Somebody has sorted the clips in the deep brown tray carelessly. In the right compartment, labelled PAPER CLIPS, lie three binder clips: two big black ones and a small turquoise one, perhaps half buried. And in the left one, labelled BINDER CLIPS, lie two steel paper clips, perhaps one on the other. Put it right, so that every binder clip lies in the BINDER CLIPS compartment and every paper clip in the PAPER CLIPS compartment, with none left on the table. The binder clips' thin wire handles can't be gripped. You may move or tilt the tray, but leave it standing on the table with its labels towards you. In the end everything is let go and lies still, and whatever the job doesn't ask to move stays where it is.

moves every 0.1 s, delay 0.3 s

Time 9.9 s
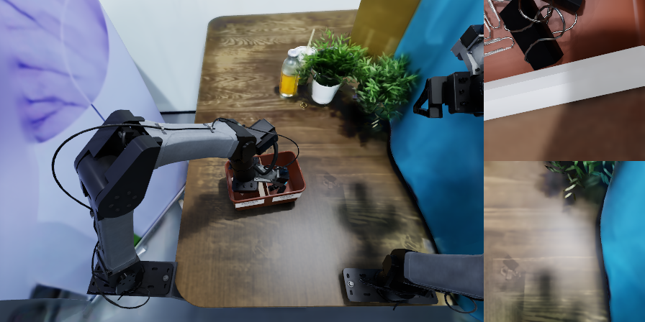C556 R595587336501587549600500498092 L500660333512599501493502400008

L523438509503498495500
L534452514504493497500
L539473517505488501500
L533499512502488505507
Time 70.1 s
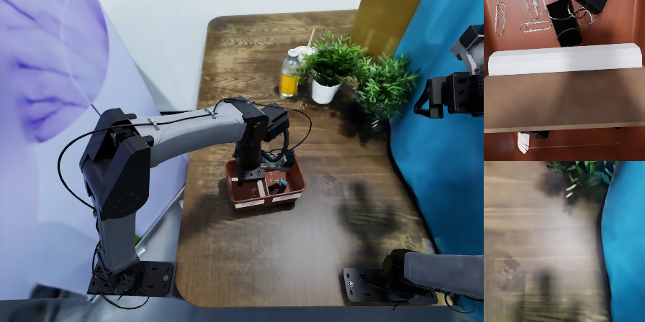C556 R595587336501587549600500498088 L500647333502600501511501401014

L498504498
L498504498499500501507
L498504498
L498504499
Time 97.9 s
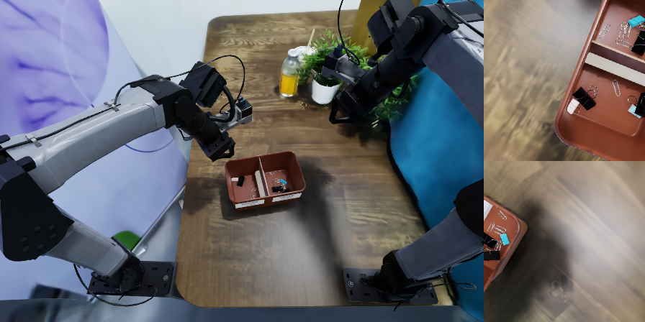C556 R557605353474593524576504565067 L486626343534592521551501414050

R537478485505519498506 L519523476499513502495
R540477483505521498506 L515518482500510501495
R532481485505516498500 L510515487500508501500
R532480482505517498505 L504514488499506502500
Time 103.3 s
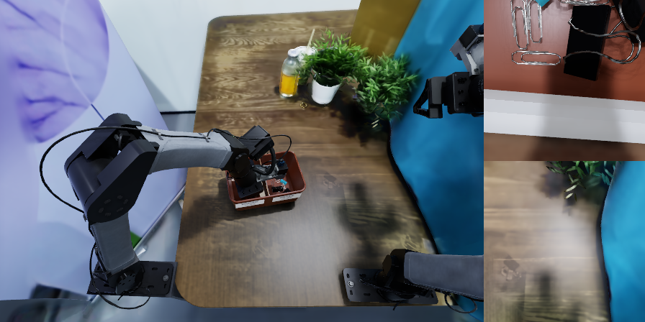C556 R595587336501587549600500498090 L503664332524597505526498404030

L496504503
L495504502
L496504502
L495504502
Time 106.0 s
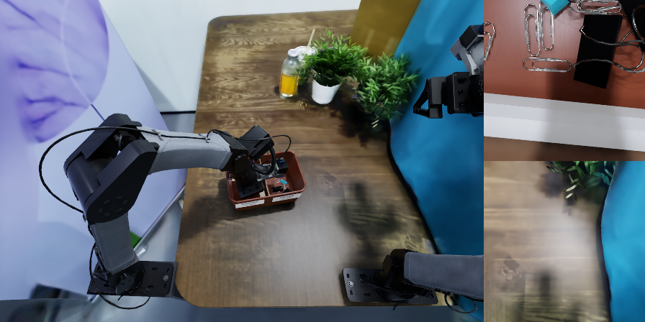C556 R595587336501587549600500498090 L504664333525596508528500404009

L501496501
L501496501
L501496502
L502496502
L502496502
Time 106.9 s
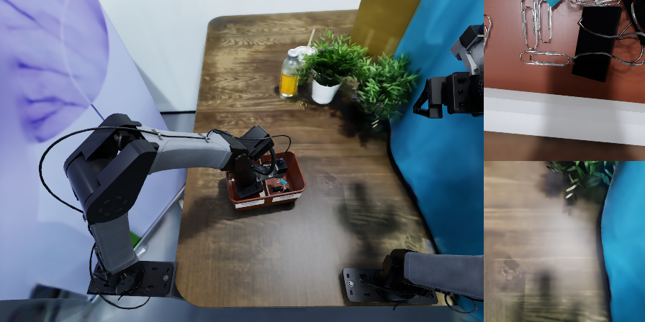C556 R595587336501587549600500498090 L503664333524597507528500404009

L503478503
L506479505502500497500
L512480508504500494500
L512481508504500494500
L512482507504500494500
L512482507504500494500
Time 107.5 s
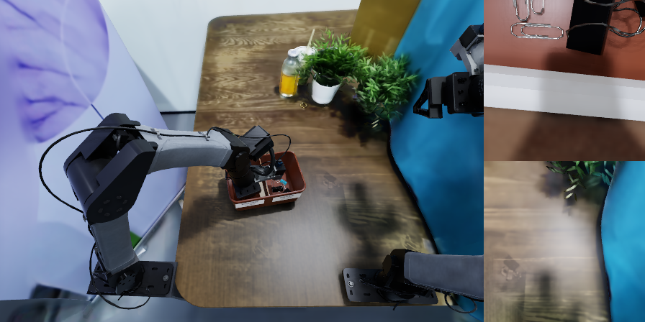C556 R595587336501587549600500498090 L500663331519598504528498404009

L512482507503500494500
L513476509504500493500
L513473509504500493500
L512463507504501493500
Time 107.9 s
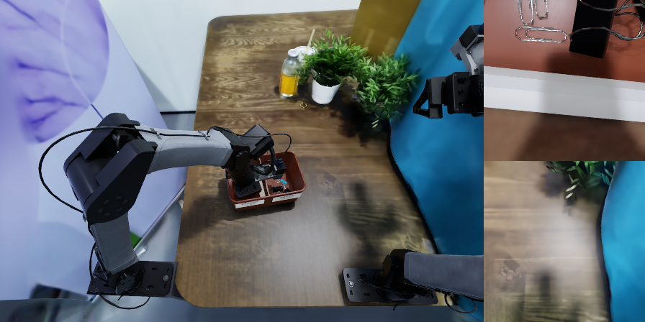C556 R595587336501587549600500498090 L501663332519598505528499404009

L511454506503501494500
L510443504503501495500
L510437503502501495500
L520445507503501500500
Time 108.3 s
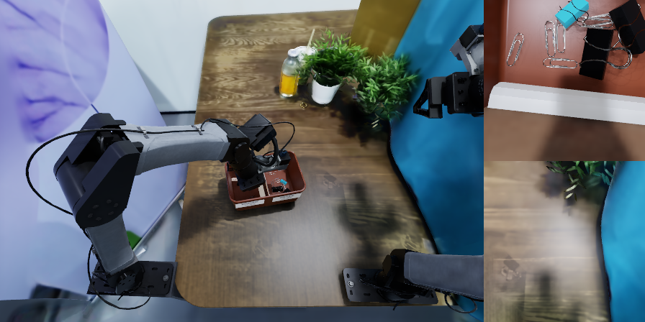C556 R595587336501587549600500498090 L504653334524597509528502404008

L532456512503501504500
L541482518505499510500
L540511520505497516500
L529525519504496516500
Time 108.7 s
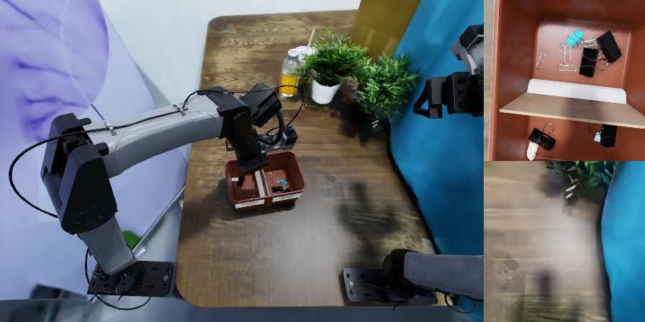C556 R595587336501587549600500498090 L508631337527596512528504404008

L519536517504496516500
L512542514503496516500
L508541510502497514500
L500548503499498512500
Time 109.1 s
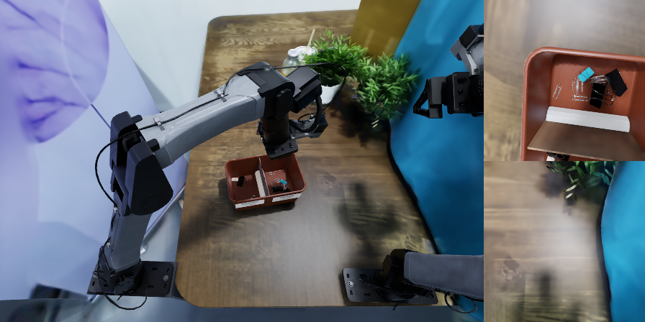C556 R595587336501587549600500498090 L520628342515598516527512405008

L493550498498499509500
L489553496497499509500
L486546493496499509500
L492538496497499506500
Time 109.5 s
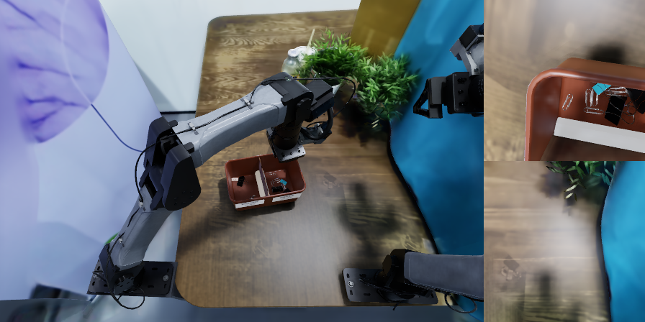C556 R595587336501587549600500498090 L523637346504598518528516405008

L495537497498499504500
L495537497498499504500
L493536496497500505500
L494533496498500505500
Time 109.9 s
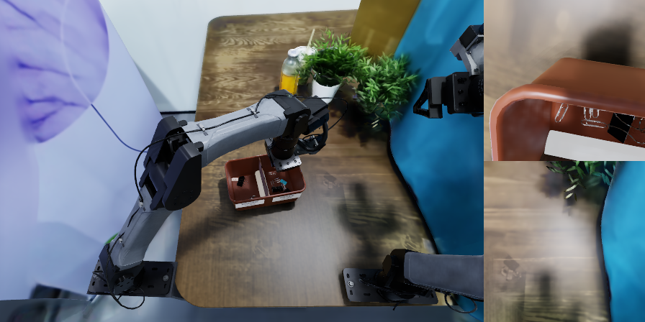C556 R595587336501587549600500498090 L521647345500599517528516405008

L494530496498500505500
L494530496497500505500
L495530497497500505500
L495532497497500505500
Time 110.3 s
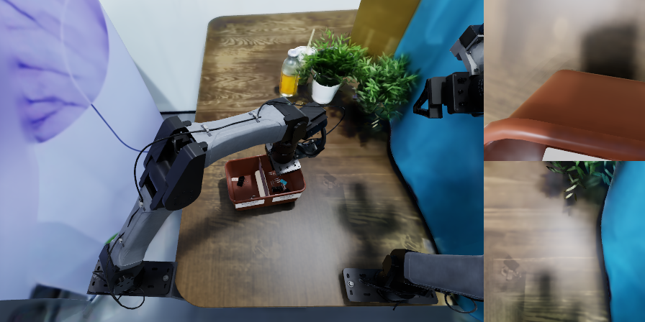C556 R595587336501587549600500498090 L521652345501598517528516406008

L495535496497500505500
L494532496497500505500
L493528495497500506500
L493526495497500506500
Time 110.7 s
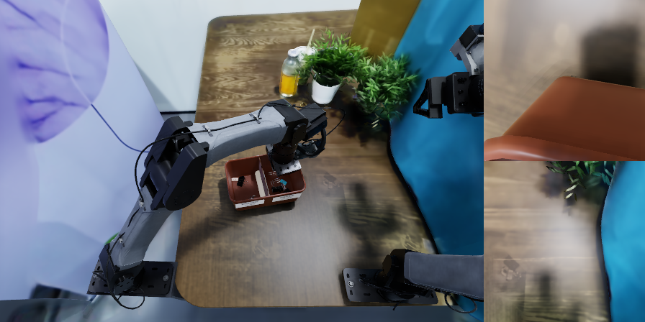C556 R595587336501587549600500498090 L522653346502598518529517406008

L493525496497500505500
L493525496497500505514
L493525495497500506509
L493525495497500506500
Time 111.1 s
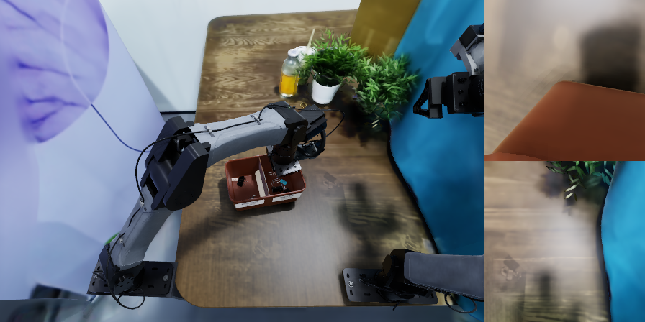C556 R595587336501587549600500498090 L522654346502598518529517406008

L493525496497500505500
L494522496497500505500
L496514497498500503500
L498505499
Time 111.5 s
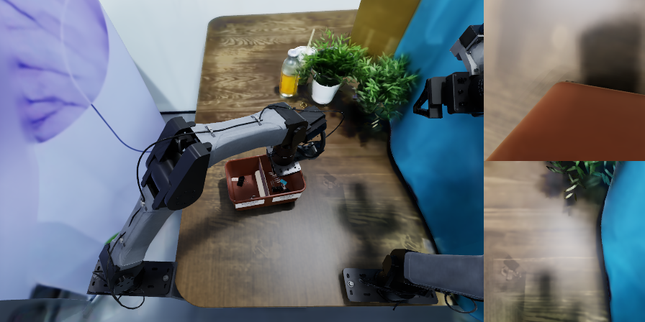C556 R595587336501587549600500498090 L522656346501598517529516406018

hold
hold
hold
hold
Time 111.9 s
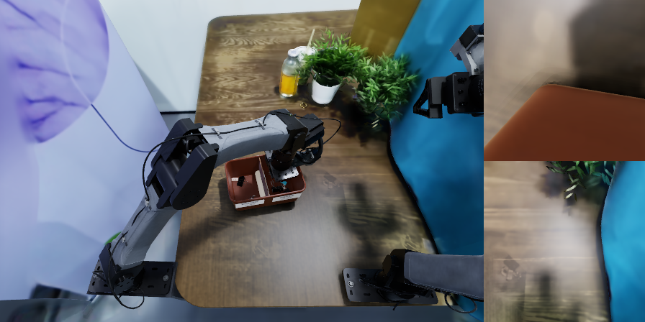C556 R595587336501587549600500498090 L520661345497599515528515405018

hold
hold
hold
L501498500
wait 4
L501498500
L500495499500500498495
L499492499499501496495
L500488495496502493495
L503481493495504490495
L509479490493506485495
L510481488492507483495
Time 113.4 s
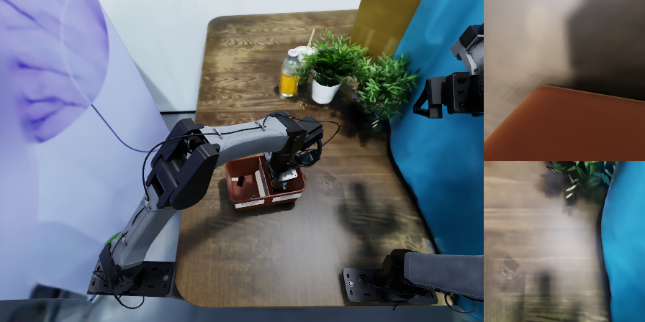C556 R595587336501587549600500498090 L520663344497599514528515405013

L511486485490508481495
L512489482488509480500
L513490482488510481500
L513489483488510482500
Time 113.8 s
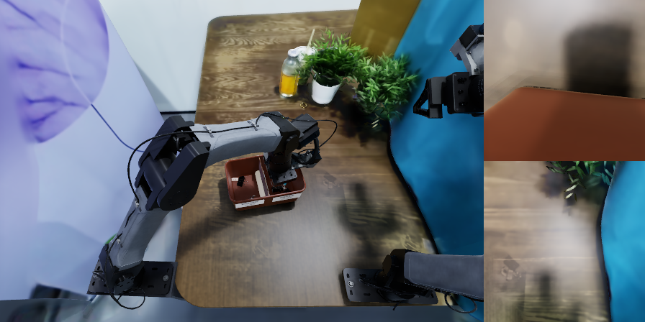C556 R595587336501587549600500498090 L522660341510599510525507403000

L510493488491508486507
L507496491493505490500
L504497495496504492500
L503498497497503494500
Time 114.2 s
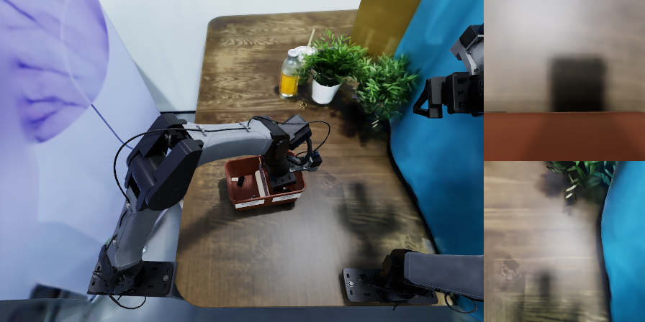C556 R595587336501587549600500498090 L526662336526596499518494402000

L500500498497503496500
L500502499497502496500
L501505499498502497500
L499504499498502498500
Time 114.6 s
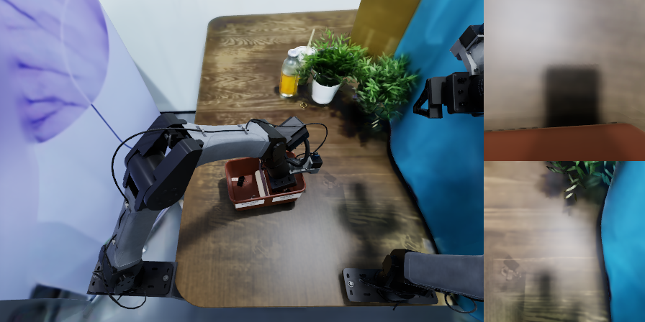C556 R595587336501587549600500498090 L528663335532595496515491402000

L498502499498502499500
L498501499498502499500
L499500499498501499500
hold
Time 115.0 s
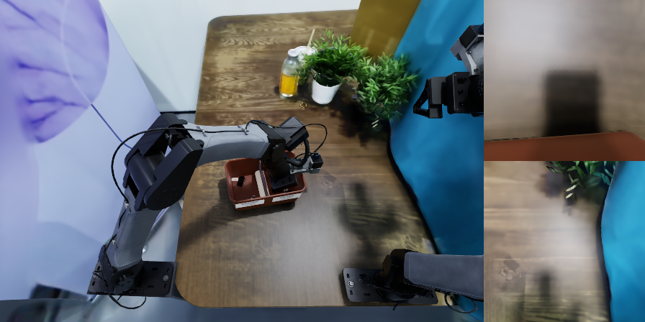C556 R595587336501587549600500498090 L529663335535594496514491401000

hold
L498500499498501499500
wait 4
L499501503501499501500
L499501506504497502500
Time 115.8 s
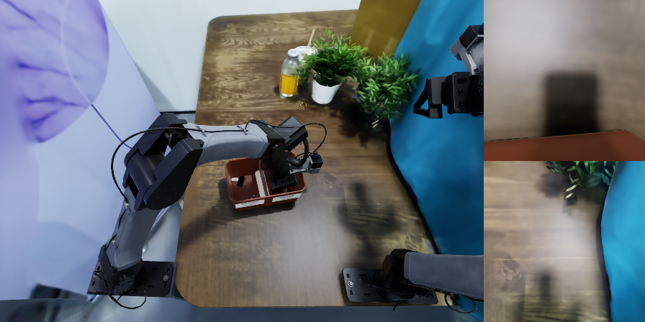C556 R595587336501587549600500498090 L529663335536593495513490401000

L499501507504496502500
L498501510506495503500
L498501512508493504500
L498501511507494504500
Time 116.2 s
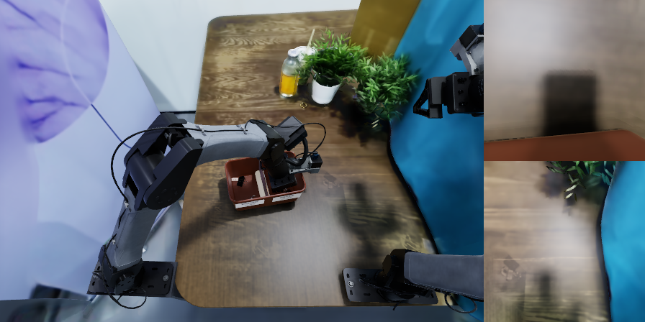C556 R595587336501587549600500498090 L529663335536593495513489401000

L498500508505495504500
L499500505504496503500
L499500504504497502500
L500500503503497502500
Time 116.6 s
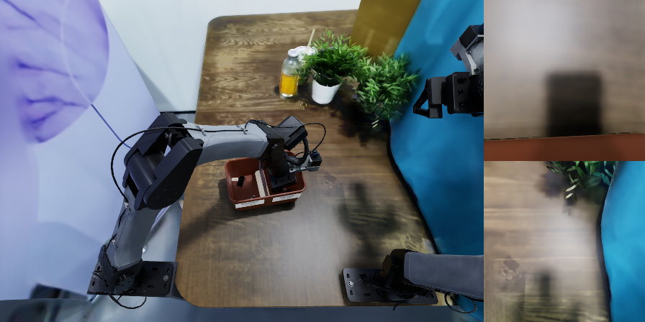C556 R595587336501587549600500498090 L529663337535594499516493402000

L499499503503498502500
L499499503503498502500
L499499503503498502500
L500499503
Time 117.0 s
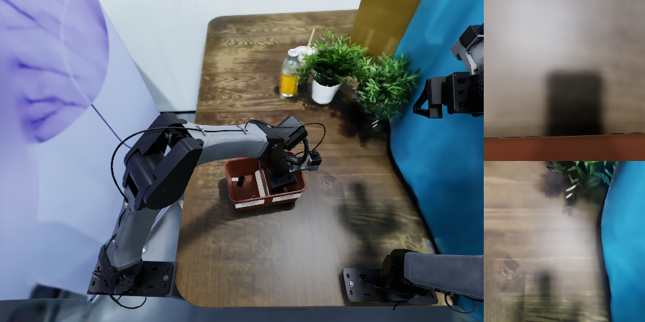C556 R595587336501587549600500498090 L529663338534594500518494402000

hold
hold
hold
hold
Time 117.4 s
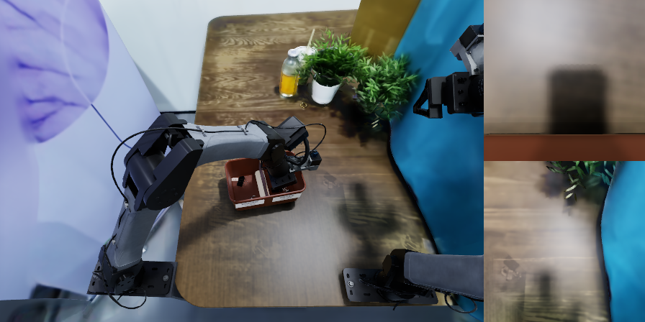C556 R595587336501587549600500498090 L528664338533594503519496402000

hold
hold
L502499500
L502499499
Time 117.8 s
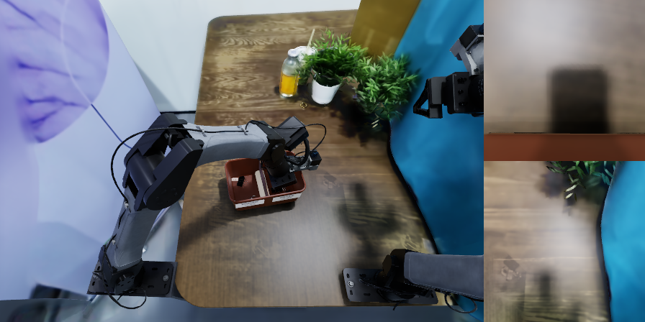C556 R595587336501587549600500498090 L528664339532595504520497402000

L502499499
L502499499
L505491501500501498500
L508484503501501496500
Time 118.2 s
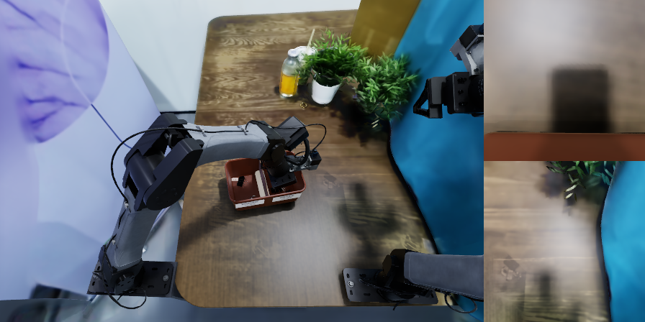C556 R595587336501587549600500498090 L528664339532595504520498402000

L512466506503501494500
L514451507504501492500
L506435504503500492514
L496423501503499493508
L488437497502496492518
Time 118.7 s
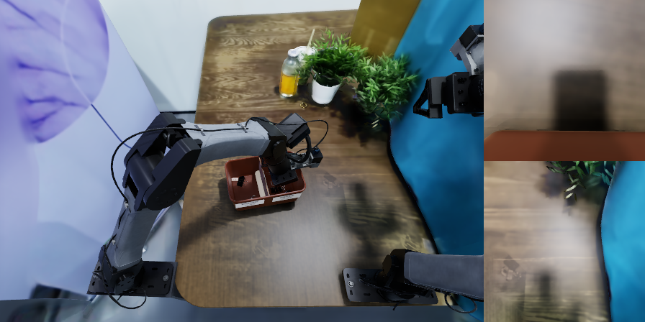C556 R595587336501587549600500498090 L529660340532595504520498402000

L486458497502495490515
L480482495500494493509
L478498494497494496500
L481501494496494497500
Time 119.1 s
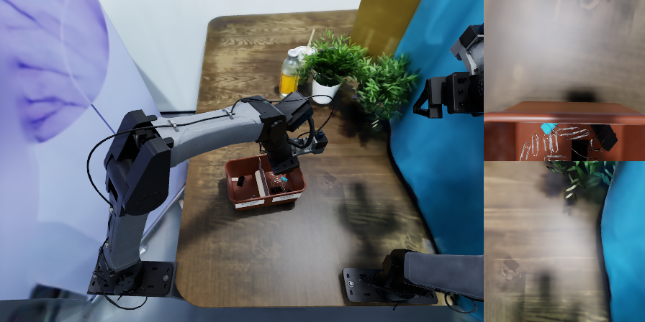C556 R595587336501587549600500498090 L527641339536593508521500402020

L486498495497496497500
L490493498499495493516
L491492500501494489516
L489492500501492488507
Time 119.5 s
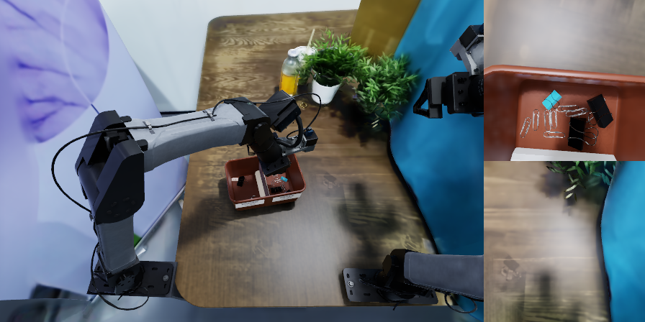C556 R595587336501587549600500498090 L521640337537592509526499404024

L489494498499494490500
L494494498499495491508
L498494499499496490508
L498495498499497493500
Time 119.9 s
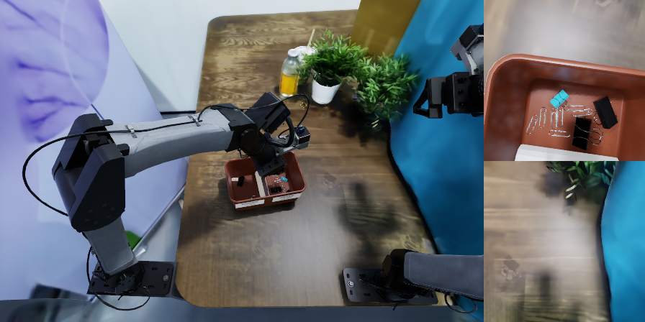C556 R595587336501587549600500498090 L519638338544588516532501405040

L496496497498498495500
L497497497498499496500
L497497498498500497500
L497497498498500497500
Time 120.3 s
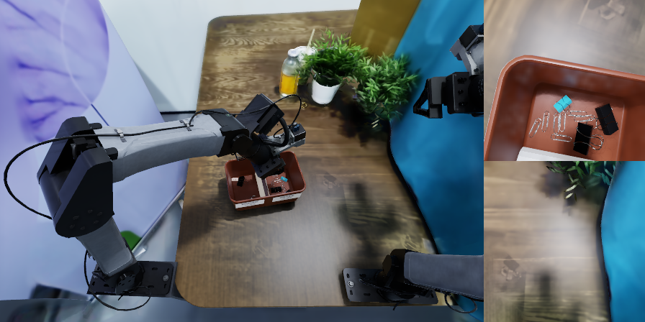C556 R595587336501587549600500498090 L519637339549585519536500407047

L497497498498500497500
L498498498499500497500
L500498498
hold
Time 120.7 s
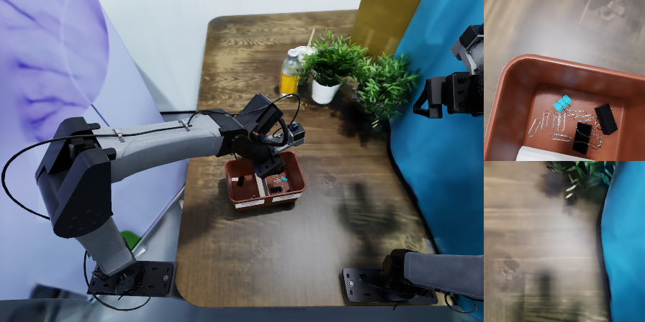C556 R595587336501587549600500498090 L519637339550585519537499407047

hold
hold
hold
hold
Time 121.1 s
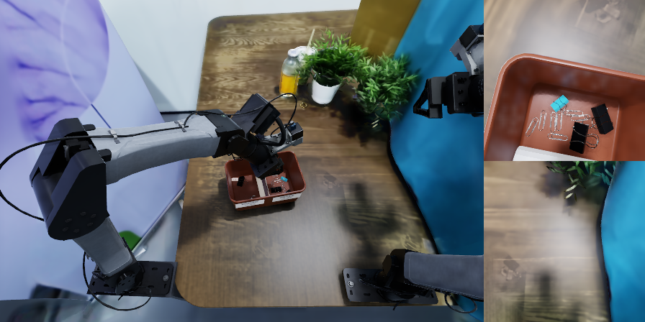C556 R595587336501587549600500498090 L518637338552584518537498407047

hold
L506503502500502503500
L513507503500503505500
L520513505500506509500
L525520506500508513500
L524530504500510518500
L525534502500511520500
L519541502501510517500
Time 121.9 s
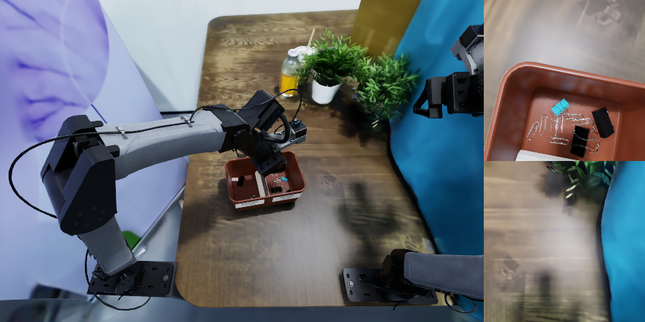C556 R595587336501587549600500498090 L520637340549586516536497407047

L514546502502509514500
L507545500502508513500
L504540499502506510500
L503534498502505507500
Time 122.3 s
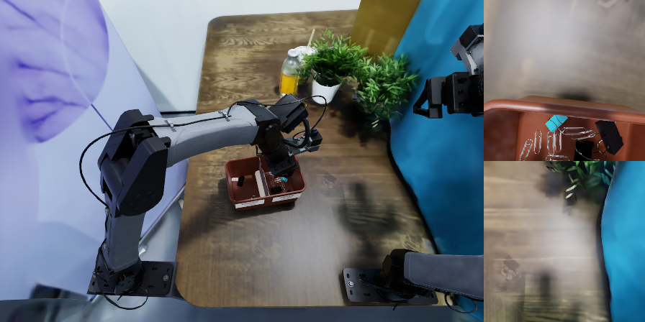C556 R595587336501587549600500498090 L526647341534593509529498404047

L502530498502504505500
L499530496501503505500
L497533494500503506500
L498533494499503506500
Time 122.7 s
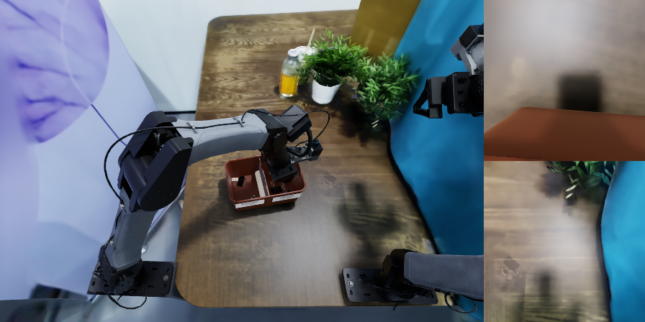C556 R595587336501587549600500498090 L527655342529595508526501403047

L498530494499503506500
L498528494500503506500
L498526494500503505500
L499523495500503505500
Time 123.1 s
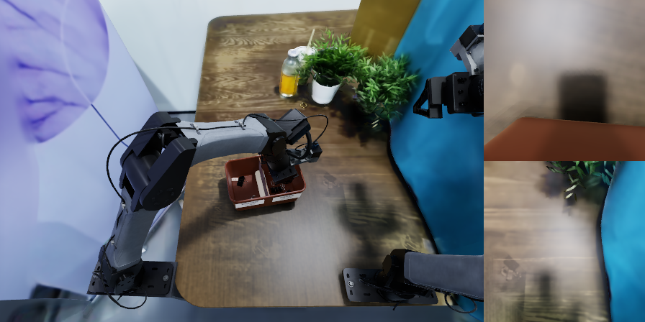C556 R595587336501587549600500498090 L527659342530595509526501403047

L499520495500503505500
L499519495500503505500
L499519495500503505500
L499519495500503506500
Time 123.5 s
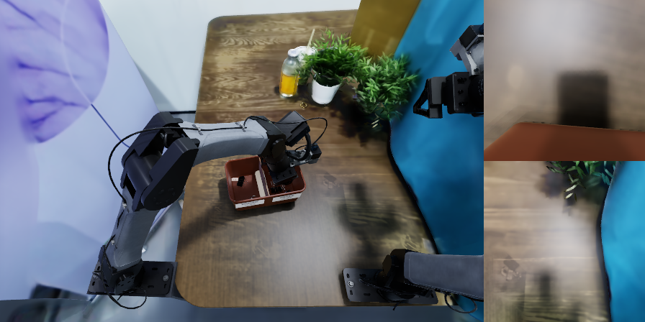C556 R595587336501587549600500498090 L527660342531595510526502403047

L499519495500503505500
L499519495500503505500
L500516495500503505500
L500515495499502504495
L501513494498502502495
L501512492496502502494
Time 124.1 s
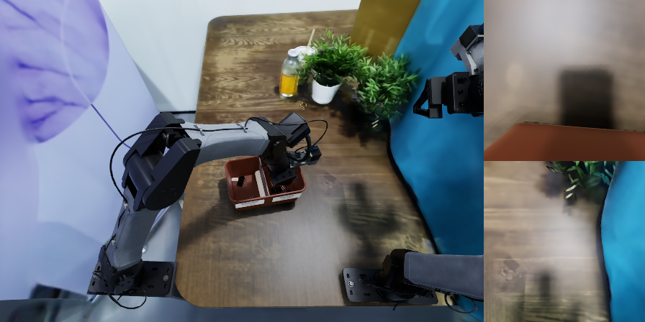C556 R595587336501587549600500498090 L527661342529595511525504403047

L501512491496501501494
L501512491495501501494
L500512490495501501494
L501511490495501501494
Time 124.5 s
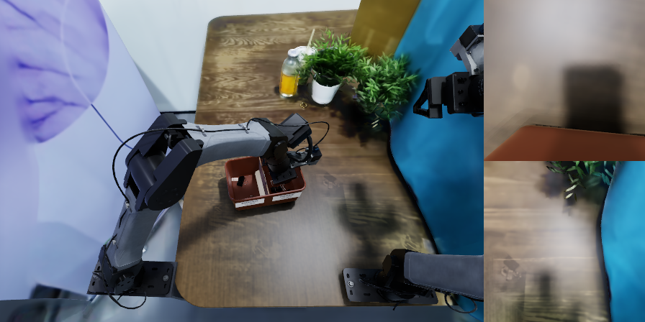C556 R595587336501587549600500498090 L527662344527595513524507403040

L500511490495501501494
L501511490495501501494
L501511490495501501494
L500511490495501501494
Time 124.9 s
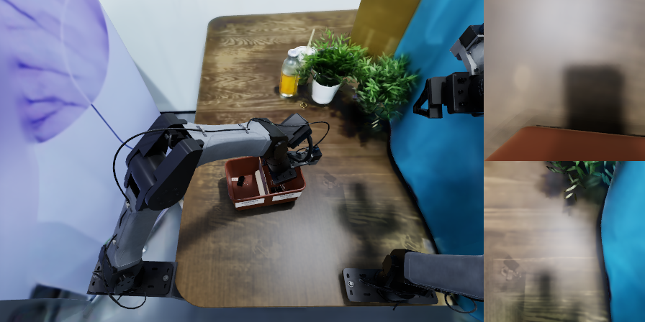C556 R595587336501587549600500498090 L527662344527595513524507403031

L500511490495501501494
L501511490495501501494
L501511490495501501494
L500511490495501501494
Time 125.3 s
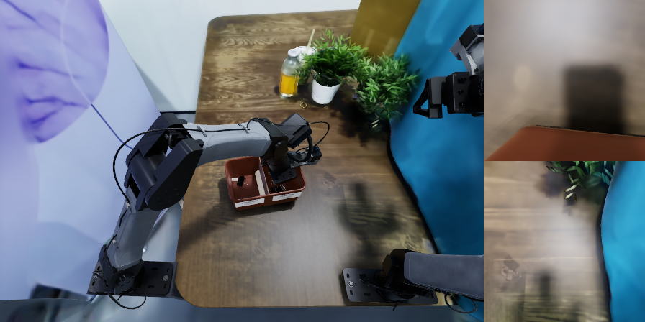C556 R595587336501587549600500498090 L527662344527595513524507403022

L500511490495501501494
L501511490495501501495
L500511490495501501495
L501511490495501501495
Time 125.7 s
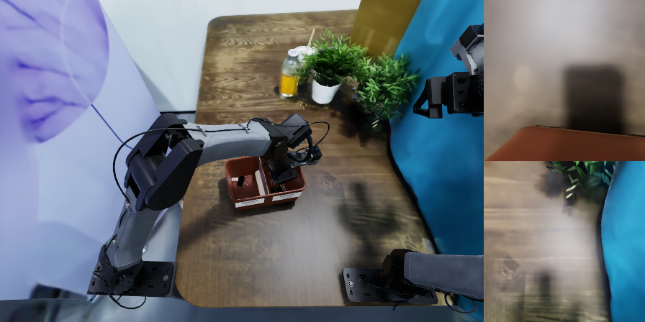C556 R595587336501587549600500498090 L527662344527595513524507403013

L501511490495501501495
L501511490495501501500
L500511490495501501500
L500511490495501501500
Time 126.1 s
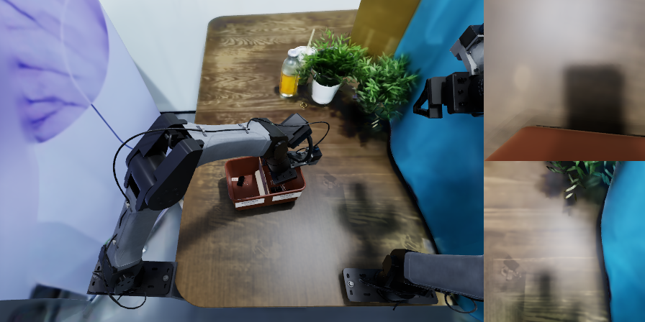C556 R595587336501587549600500498090 L527662344527595513524507403001

L500512490495501501500
L501508491495501501500
L502504491495501501500
L502504491495501501500
L502504492496501500500
L502504493496501499500
L502504493496501499500
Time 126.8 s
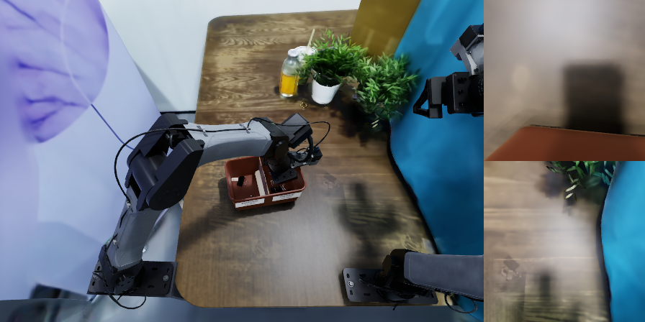C556 R595587336501587549600500498090 L527662343526596513524506403000

L502504493496501499500
L502504493496501499500
L502504493496501499500
L502504493496501499500
L502504493496501499500
L502504493496501499500
L502504493496501499500
L502504493496501499500
L502504493496501499500
L502491493496501499500
L502478493496501499500
L503479496
L507477504502500496500
L508477508504499495500
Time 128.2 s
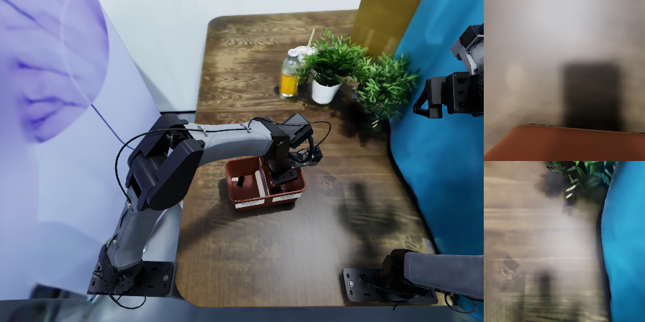C556 R595587336501587549600500498090 L526662341524597509523504403000

L506479507503499496500
L506479507503499496500
L507479507504499496500
L505482507503499496500
